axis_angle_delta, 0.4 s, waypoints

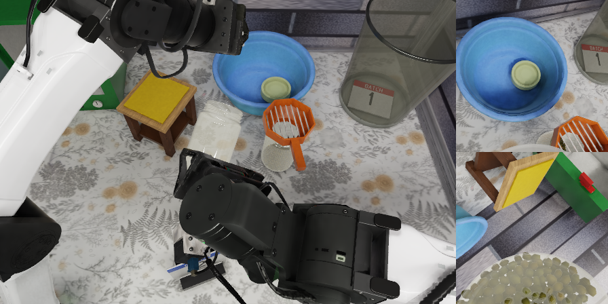R 210 23 298, 80 39 -46, -2 78 63, 63. L 413 -5 357, 62 -44 -65, -38 -89 24, 62. Camera -3 -2 709, 49 -2 -87, 0 -100 2

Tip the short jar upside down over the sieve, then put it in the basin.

right position: 0.0 0.0 0.0; rotation: 0.26 -0.90 0.36 0.1; gripper: 4.0
left position: 6.6 0.7 -0.4; rotation: -0.28 -0.92 0.27 6.9; gripper: 4.0
